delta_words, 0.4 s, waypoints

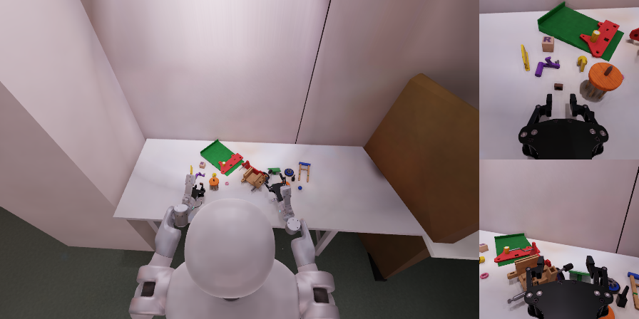R 162 979 674, -25 -13 96, 97 -6 24, 69. L -233 1061 670, 13 48 87, 99 1 -15, 29. Camera 1109, -1 78 63, 100 1 0

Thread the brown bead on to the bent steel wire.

L left 3 down 9 away 4 tipnear 1 ccw 1 open 1
